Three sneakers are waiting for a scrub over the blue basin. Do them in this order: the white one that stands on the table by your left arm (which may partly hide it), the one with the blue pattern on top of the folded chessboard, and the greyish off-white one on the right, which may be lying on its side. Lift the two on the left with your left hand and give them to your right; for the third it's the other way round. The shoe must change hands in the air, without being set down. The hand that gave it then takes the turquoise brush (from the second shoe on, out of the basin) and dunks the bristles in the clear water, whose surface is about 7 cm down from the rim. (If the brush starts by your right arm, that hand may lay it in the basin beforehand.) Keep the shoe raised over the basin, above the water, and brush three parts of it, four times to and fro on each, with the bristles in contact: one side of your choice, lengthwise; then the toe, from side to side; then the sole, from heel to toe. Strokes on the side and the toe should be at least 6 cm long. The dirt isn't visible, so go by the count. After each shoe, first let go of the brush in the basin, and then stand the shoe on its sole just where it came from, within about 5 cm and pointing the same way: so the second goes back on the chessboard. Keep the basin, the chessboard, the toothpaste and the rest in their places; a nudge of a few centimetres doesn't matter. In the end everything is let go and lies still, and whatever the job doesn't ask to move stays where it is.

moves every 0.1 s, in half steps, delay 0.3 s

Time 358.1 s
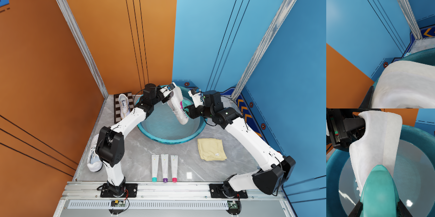C550 R532649374447554566583517552044 L514641410569512571553558438016

R481456502519492512490
R483458502517494511490
R489464503513496509490
R495474504511498506490
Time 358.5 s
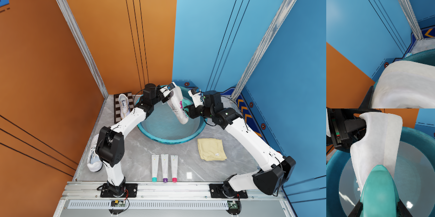C550 R531647374446552566582518554044 L513641410569512572554558439016

R502484505505500503490
R504492505
R504498505
R505498503
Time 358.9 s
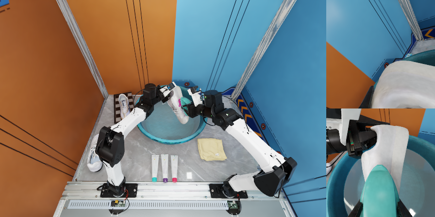C550 R529643374442546567580518557044 L513641410569511572554557439016

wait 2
R494516512494500499490
R484536521487500495490
R477526549487500495490
R471518573485500494490
R471506586487498495490
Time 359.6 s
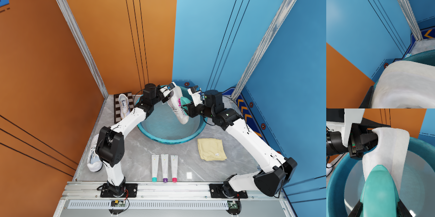C550 R529643374441546567580518558045 L514641410569511571554557439016

R481508567488500496490 L502498496
R484494579493502496490 L511496492
R482478587496506498490 L508496493
R493494548498506499490 L508494493
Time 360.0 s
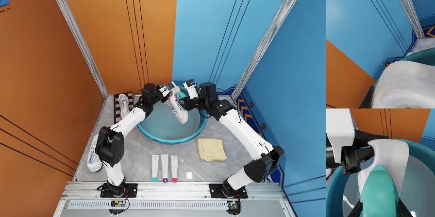C550 R524640386441546566579519558045 L512641411568512572554558439016

R513534489494506499490 L500494500
R528562433490506497490 L491494504
R528552438490506497490 L490488506504496497490
R521548441493504496490 L494486503505496496490
